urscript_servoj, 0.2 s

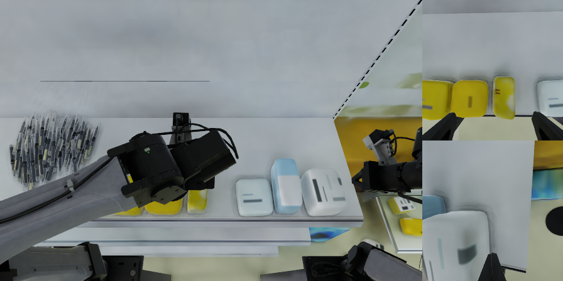R joints -27 69 46 -59 -20 -22, 213 -347 95, 27 26 -93, -1 -96 -27, 0. L joints -62 81 76 -70 -25 -58, 205 92 195, 49 1 -87, 0 -100 -1, 87. Camera -17 31 715, 49 0 -87, 0 -100 0
servoj([-0.4676, 1.1968, 0.8113, -1.0324, -0.3458, -0.3886]) # right
rq_move(255) # right
servoj([-1.0847, 1.4200, 1.3275, -1.2142, -0.4434, -1.0169]) # left
rq_move(13) # left

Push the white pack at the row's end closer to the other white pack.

servoj([-0.5096, 1.2943, 0.7407, -0.9759, -0.4305, -0.4763]) # right
rq_move(11) # left
